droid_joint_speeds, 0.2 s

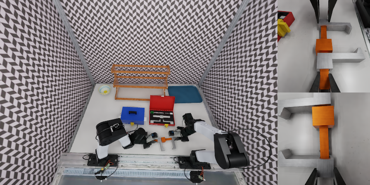R joints 7 76 29 -42 -26 -90, 158 -211 22, -6 44 -90, 99 12 0, 26. L joints -62 108 23 53 16 11, 135 -55 17, 13 -85 -51, -99 -15 0, 14. Camera -139 46 908, 64 3 -77, 3 -100 -1

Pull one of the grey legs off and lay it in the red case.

[-0.25, 0.06, 0.05, -0.08, 0.00, -0.21, 0.85, 0.00, 0.00, 0.00, 0.00, 0.00, 0.00, 1.00]
